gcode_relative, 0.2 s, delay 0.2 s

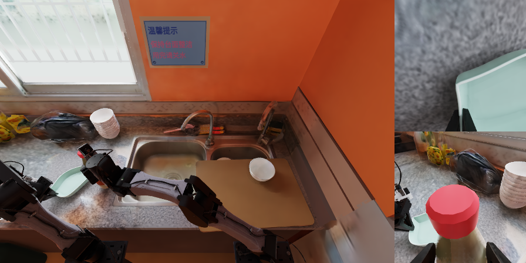R 274 359 210, 57 78 -27, 80 -60 -4, 53. L 220 577 34, 26 -13 -96, 84 -45 29, 4. Camera -124 -66 818, 68 0 -73, 0 -100 0

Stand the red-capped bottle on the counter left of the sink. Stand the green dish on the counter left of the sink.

T1 G91 G1 X0.2 Y0.4 Z1.1 A-0.2 B-0.1 C0.1 S12.3
T2 G91 G1 X0.0 Y0.0 Z0.0 A0.0 B0.0 C0.0 S0.0
